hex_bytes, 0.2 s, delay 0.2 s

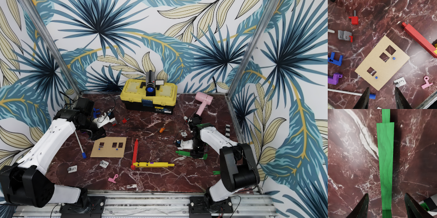R 191 848 356, 4 100 -2, 19 1 98, 50. L -302 716 404, 20 95 25, 65 6 -76, 36. Camera 898, 1 79 62, 100 -2 0

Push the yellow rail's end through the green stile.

7F68008027FF80680373F8008008008008008009B5
